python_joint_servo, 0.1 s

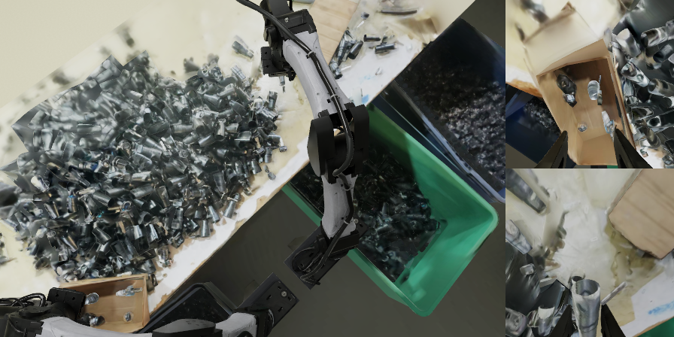R joints -26 124 113 -70 3 11, 406 -336 104, 11 -10 -99, -61 -79 2, 24. L joints 40 110 99 -70 1 5, 307 388 142, 14 11 -98, 58 -81 -1, 42. Camera 135 20 993, 15 -14 -98, -69 -72 0
right.servo_j([-0.454, 2.172, 1.965, -1.228, 0.057, 0.199])
right.gripper.move(0.024)
left.servo_j([0.695, 1.912, 1.728, -1.219, 0.013, 0.086])
left.gripper.move(0.042)

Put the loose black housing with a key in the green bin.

right.servo_j([-0.504, 1.956, 1.643, -1.083, 0.066, 0.234])
right.gripper.move(0.020)
left.servo_j([0.695, 1.881, 1.816, -1.300, 0.010, 0.086])
